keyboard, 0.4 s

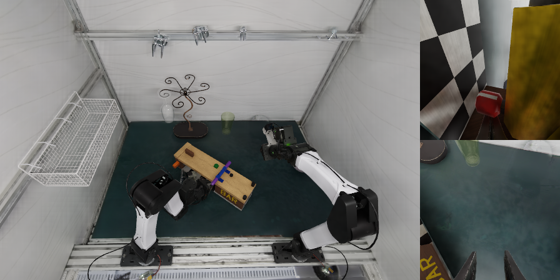R 271 707 538, -18 78 60, 96 1 27, 31. L 22 846 441, 68 31 67, 23 -95 21, 0. Camera 887, 1 76 65, 100 -1 0

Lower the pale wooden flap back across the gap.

L> a9 w6
